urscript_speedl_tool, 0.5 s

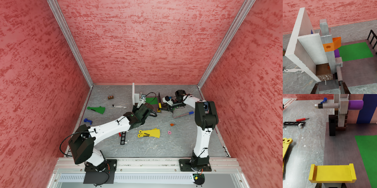R 166 786 515, -93 36 -4, -4 1 100, 25. L 0 671 464, 0 46 89, 98 16 -9, 28. Camera 892, 1 77 64, 100 -1 0

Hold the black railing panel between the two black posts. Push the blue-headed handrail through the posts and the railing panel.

speedl(in_tool([-0.014, 0.017, -0.093, -0.05, -0.09, 0.28]), a=5) # right
rq_move(190) # right
speedl(in_tool([-0.075, -0.017, 0.009, -0.10, -0.27, 0.49]), a=5) # left
rq_move(158) # left
